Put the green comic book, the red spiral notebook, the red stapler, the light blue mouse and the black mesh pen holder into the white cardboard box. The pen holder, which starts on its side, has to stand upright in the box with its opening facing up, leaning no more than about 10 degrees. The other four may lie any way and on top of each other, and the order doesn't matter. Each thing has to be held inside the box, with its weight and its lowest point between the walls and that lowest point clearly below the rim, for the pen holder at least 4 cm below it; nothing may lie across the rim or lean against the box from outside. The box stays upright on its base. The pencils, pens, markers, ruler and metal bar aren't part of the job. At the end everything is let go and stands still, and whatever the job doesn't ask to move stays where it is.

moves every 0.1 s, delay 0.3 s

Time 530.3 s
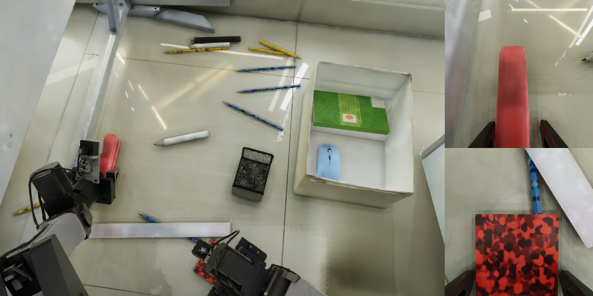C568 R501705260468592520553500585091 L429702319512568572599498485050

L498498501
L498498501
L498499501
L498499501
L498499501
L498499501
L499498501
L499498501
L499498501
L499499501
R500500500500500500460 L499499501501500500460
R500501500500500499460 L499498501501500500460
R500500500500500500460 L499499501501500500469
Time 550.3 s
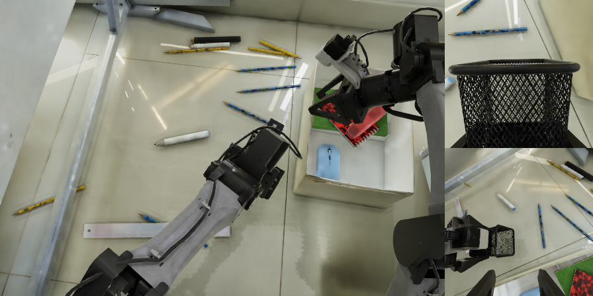C568 R544650335430569519549528583046 L517684315519586548586509450075

R492497498 L513445529543521494490
R493498498 L514443526544522494490
R496498498 L516442522544523494490
R499498499 L516440519544523494490
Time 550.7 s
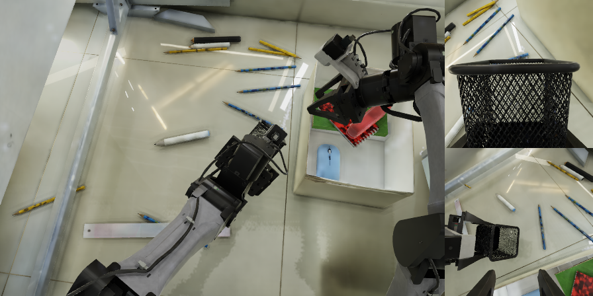C568 R544650336429568518549529582046 L517681321530569565575526439075

R501497499 L516441516544523494490
R501496499 L515447513543523495490
R501497499 L514459510538521496490
R501497499 L511468506534518498490
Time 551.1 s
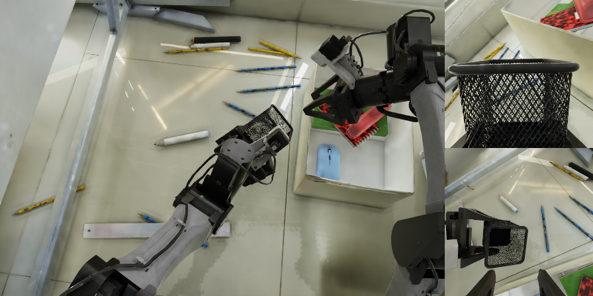C568 R542651335428567517548531582046 L518675327543550575564542436075

R501497499 L508474503527514498490
R501497499 L505478501522511498490
R501497499 L503479498516508497490
R501497499 L502482496512506497490
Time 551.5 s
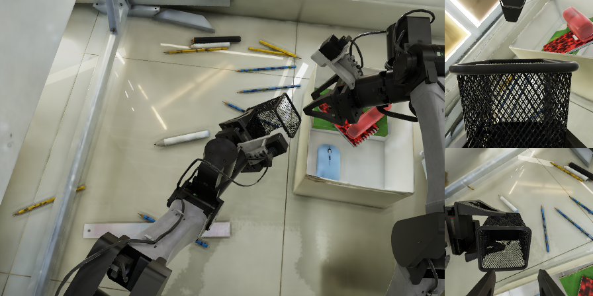C568 R542651335428567517548531582046 L521669333558525577552561441075

L502482495510504497490
L501485495508503497490
L500487495507503497490
L500488495506503497490
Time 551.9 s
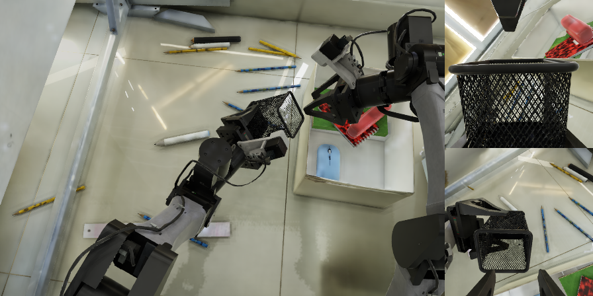C568 R542650335428567517548530583046 L522667334562518576549566444075

L499489496506502497490
L499490497505501498490
L500490499504500498490
L500493500
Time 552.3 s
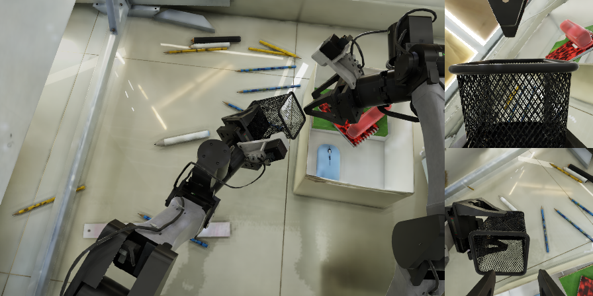C568 R542650335428567518548530583046 L523666334564515575549568445075

L500495500
L500497500
L499499499
hold
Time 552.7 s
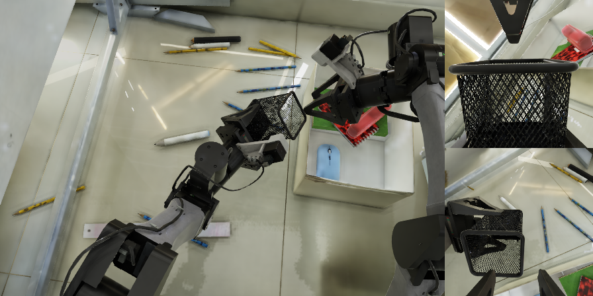C568 R542650335428567518548530583046 L523664333565511575549569447075

R496506507500502499500
R492512512500503498500
R488517513500503498500
R483520511
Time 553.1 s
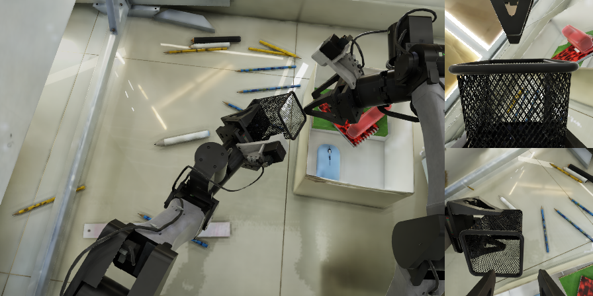C568 R542650335428567518548530583046 L523664333565511575549569447075

R484520509
R486516508
R490511507502501498500 L500498500
R492507505502501498500 L500498500
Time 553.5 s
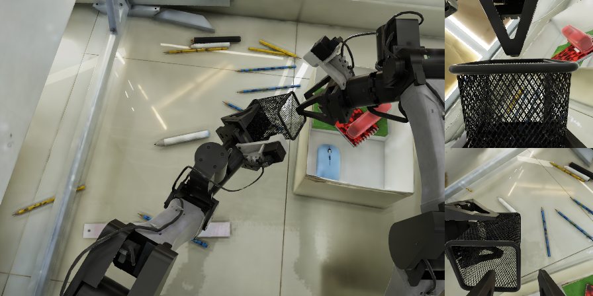C568 R538654337428567517549532581046 L523664333565511575549569447075

R495504505502501498500
R497503503
R498502503501501497500
R499502502
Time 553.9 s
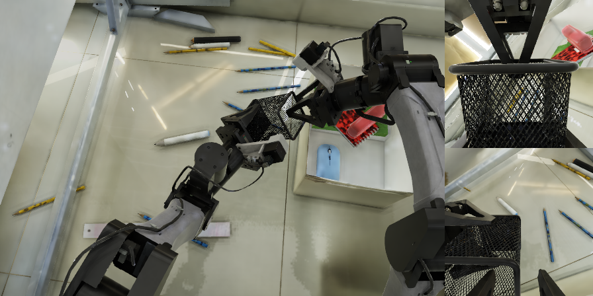C568 R535658338427567517549532581046 L522664333565511575549569447075

R499502502
R499502502
R499501502
R500501502
